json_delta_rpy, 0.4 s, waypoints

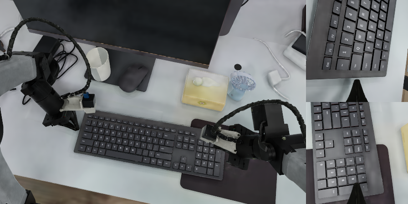R 279 -134 59, 12 52 -84, 99 -11 7, 0. L 264 279 26, -28 -48 -83, -90 -17 40, 0. Camera 58 4 811, 39 8 -92, 20 -98 0

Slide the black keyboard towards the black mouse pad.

{"right": {"position": {"x": -0.2, "y": -32.3, "z": -3.1}, "rotation": {"roll": 0.1, "pitch": -0.1, "yaw": 0.5}}, "left": {"position": {"x": -4.7, "y": -16.2, "z": 7.5}, "rotation": {"roll": -1.1, "pitch": 1.1, "yaw": 0.3}}}
